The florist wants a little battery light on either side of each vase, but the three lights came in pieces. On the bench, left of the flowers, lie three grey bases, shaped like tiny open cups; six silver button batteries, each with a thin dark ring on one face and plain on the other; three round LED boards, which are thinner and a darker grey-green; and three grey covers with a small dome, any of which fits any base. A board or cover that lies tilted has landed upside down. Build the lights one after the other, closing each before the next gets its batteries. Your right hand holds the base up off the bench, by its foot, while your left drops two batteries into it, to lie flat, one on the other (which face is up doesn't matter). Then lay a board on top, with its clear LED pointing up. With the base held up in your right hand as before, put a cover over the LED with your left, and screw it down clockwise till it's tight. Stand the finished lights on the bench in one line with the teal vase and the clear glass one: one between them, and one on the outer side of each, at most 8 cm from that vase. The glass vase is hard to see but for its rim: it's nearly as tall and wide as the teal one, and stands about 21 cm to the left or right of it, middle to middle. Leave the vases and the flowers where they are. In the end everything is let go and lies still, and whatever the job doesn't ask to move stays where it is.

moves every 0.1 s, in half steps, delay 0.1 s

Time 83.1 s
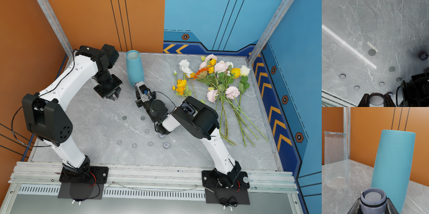C559 R474678383447486583585488552026 L455671361511599500571492570018

R444500454503484503490 L502480496500504494490
R445496450503484503490 L502482496
R440496444503482503490 L500486497
R445496450503484503490 L500492497
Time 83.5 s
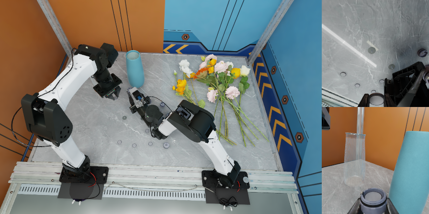C559 R466679375441486579580488558026 L455669361513599500572491569018

R452496454503486503490 L500494497
R462496465501488501490 L500494500
R466498466501490501490 L499494501
R467498468501490501490 L499494501
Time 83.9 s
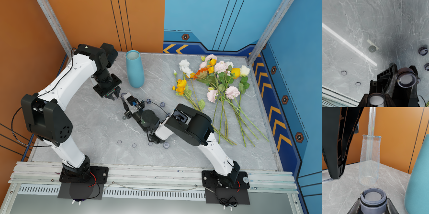C559 R461678369436486576577489563026 L455669361513599499572491569018

R471498472501492501490 L499496501
R474498478501492501490 L500496500
R478498482501494501490 L500496500
R478498482501494501490 L500496500
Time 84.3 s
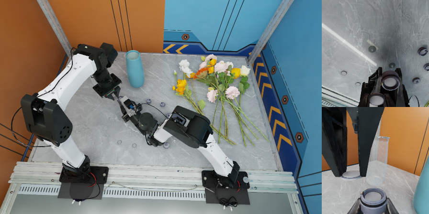C559 R458678365434486573575489565026 L455669361514599499572491569018

R478498482501494501490
R477498481501494501490
R481496485501494501490
R483498491
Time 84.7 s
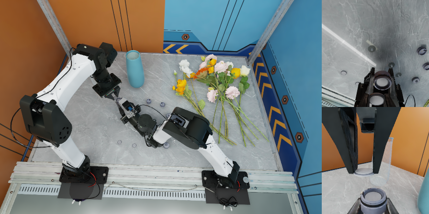C559 R457678363432486572573489567026 L455668361514599500572490569018

R487496495
R489498497
R489498497
R489498497
R489498497
R490500495
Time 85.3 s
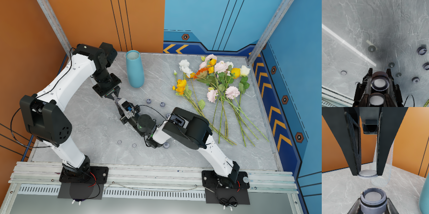C559 R456678363432485572573489567026 L455668361514599500572490569018

R493502495
R496502498
hold
hold
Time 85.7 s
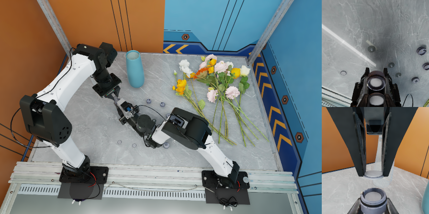C559 R455678362431485571572489568026 L455668361514599500572490569018

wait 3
L500508500
L501514501
L503518500
L501524499
L501524499
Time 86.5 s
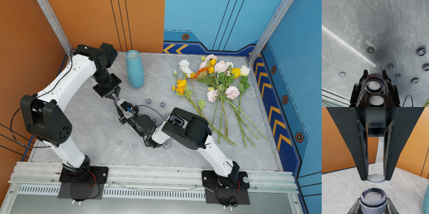C559 R455678362431485571572489568026 L455670361514599501572490569018

L500518497
L499510499
L499506499
L500504497
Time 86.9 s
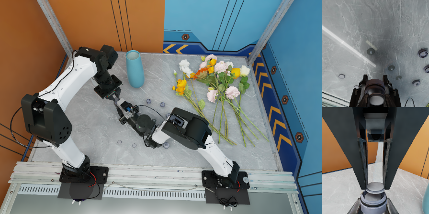C559 R455678362431485571572489568026 L455672362514599501572489569018

L499504496
L499504496
L499504496
L499502496
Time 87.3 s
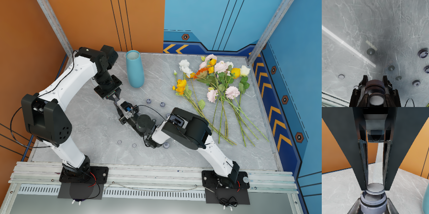C559 R455678362431485571572489568026 L455672361514599500572490569018

hold
hold
hold
hold
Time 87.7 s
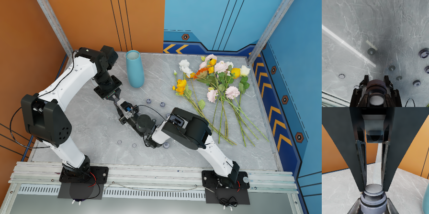C559 R455678362431485571572489568026 L455672361514599500571490569018

hold
L501502499
L503502497
L503500500
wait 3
L501498501500500500514
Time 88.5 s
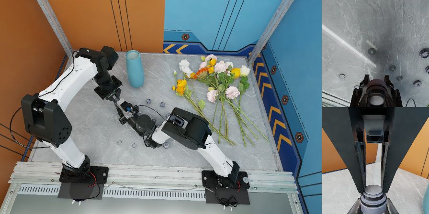C559 R455678362431485571572489568026 L455672361514599500571490569018

L501498501500500500508
L501498501500500500505
hold
hold
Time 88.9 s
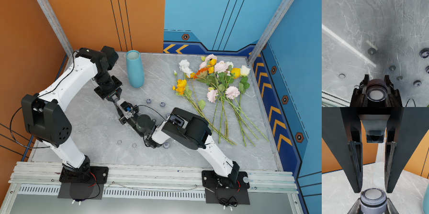C559 R455678362431485571572489568026 L455672361514599500571490569026

hold
hold
L497478500
L494456500
L494462500
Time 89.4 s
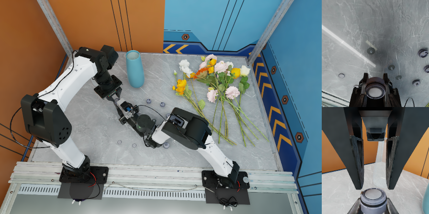C559 R455678362431485571572489568026 L456669361514599502571488569026

L493484495
R517500525500506500490 L490508490491500503500
R535500549500512500490 L492514491491500503500
R550500568500518500490 L495514494494500503500
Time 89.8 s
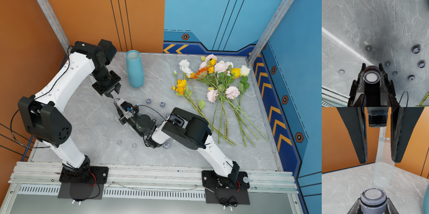C559 R456678364432485572573489567026 L456665361515599503571488569026

R561500580500520500490 L496514496494500503500
R562500576500520500490 L496514496494500503500
R561500572500520500490 L494512497
R561498566500518500490 L497512497
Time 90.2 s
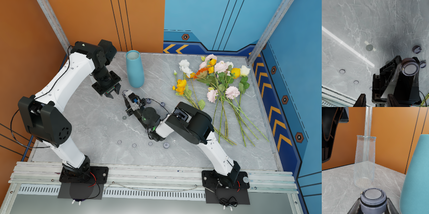C559 R467678378441485580581489558026 L455666361514599501571489569026

R565496565500518500490 L499508499
R568494565500520500490 L499504499
R548494543500514500490
R551490534500514500490 L504526496500500503500
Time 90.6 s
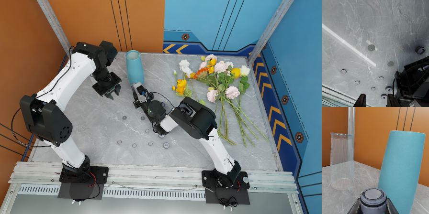C559 R476678387449485584586489550026 L455667361513599500571490569026

R560482535501514501490 L512550492500500506500
R575476542501518501490 L517570492501500507500
R565476535501514501490 L520542504508500503500
R542472516501508501490 L522542512514498503500
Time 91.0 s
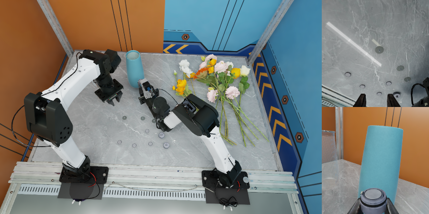C559 R484679394455486588589488544026 L456677357508599494573498568026

R517468498 L522552515515496505500
R506468489 L522562509512496508500
R505468490 L521562511512496508500
R505470490 L518554519513496505500
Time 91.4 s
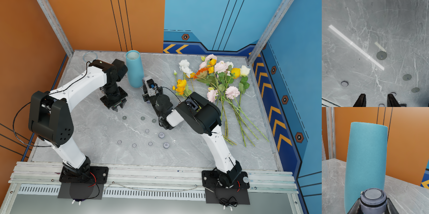C559 R487679395456487589590488542026 L458687355504600496573500568026

R503472492 L515552519513496505500
R500482494 L512546519510496505500
R499498496 L512528516510496502500
R497506497 L511522517508496500500
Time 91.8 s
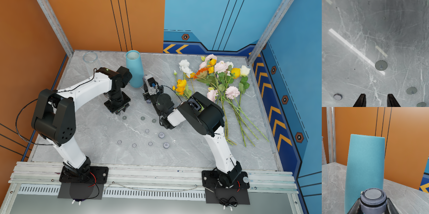C559 R487675394457484589590489542026 L459695356500600498573501568026

R499504499 L508518514508496500500
L508520512506496500500
L507520507
L508520509
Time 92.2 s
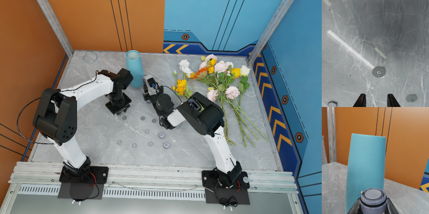C559 R487675394456485589590489542026 L459698357500600499572501569026

L507520507
L507520507
L508514506
L510506507
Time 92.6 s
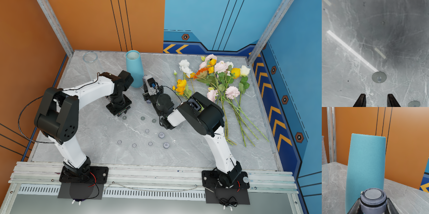C559 R487675394456485589590489542026 L459701357500600499572501569026

L508502509
L507500507
L505500506
L505500506
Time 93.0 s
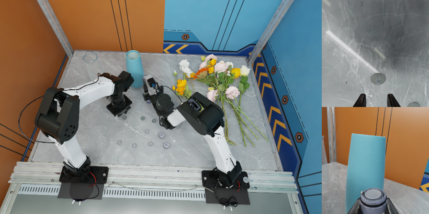C559 R487675394456485589590489542026 L459701357500600499572500569026

L507500505
L506500503
hold
hold
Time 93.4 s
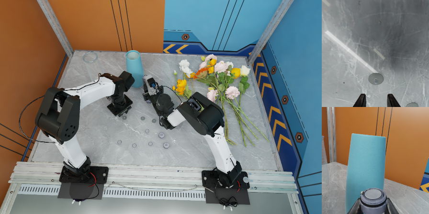C559 R487675394456485589590489542026 L460701357500600500572500570026

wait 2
L501510501
L501520501
L500526500
L499522496
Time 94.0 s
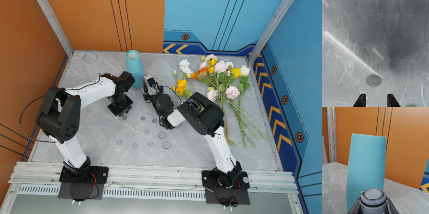C559 R487675394456485589590489542026 L460703358500600501572499570026

L500520497
L500518500
L500522497
L499524496
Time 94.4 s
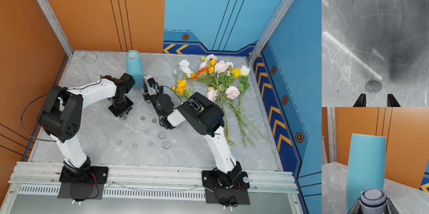C559 R487675394456485589590489542026 L460706358501600501571499570026

L499522496
L500514497
L500510497
L500506497
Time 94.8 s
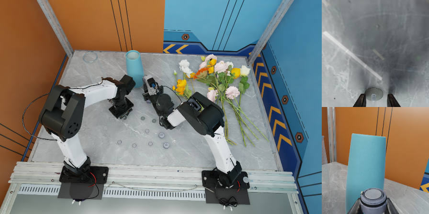C559 R487675394456485589590489542026 L460708358501600501571499570026

L499506496
L497504494
L497504494
L497504494
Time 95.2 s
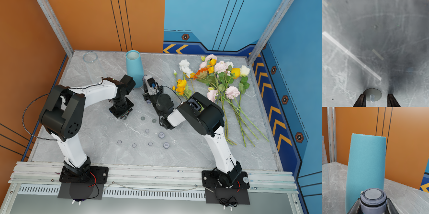C559 R487675394456485589590489542026 L460708358501600501571499570026

L499502496
hold
hold
hold
L499500499499502501474
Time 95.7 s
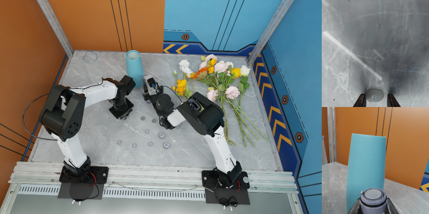C559 R487675394456485589590489542026 L460708358500600501572499570026

L499500499499502501474
L499500499499502501491
hold
hold
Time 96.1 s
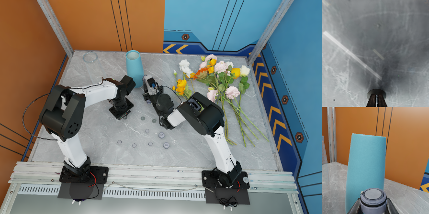C559 R487675394456485589590489542026 L460708358500600501572499570003

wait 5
L499470499
L499440499501500499497
L501416501
L505396506506498492497
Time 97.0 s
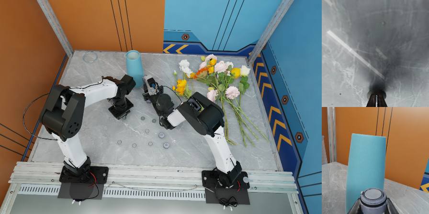C559 R487675394456485589590489542026 L459705357498600497572503569003

L504384504506498489497
L504384502506498486497
L502386496503498486497
L500388492502498485497
